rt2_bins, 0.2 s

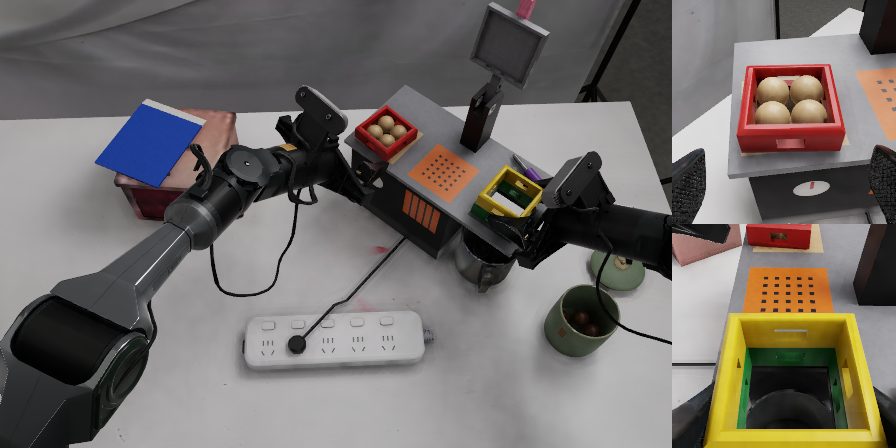R 430 -231 172, 57 62 -53, 74 -67 0, 63. L 522 -30 177, 58 -65 -50, -75 -66 -1, 87. Camera 8 6 847, 51 -1 -86, -2 -100 0

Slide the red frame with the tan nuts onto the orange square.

0 128 128 128 128 128 128 120 133 123 127 128 128 128 32
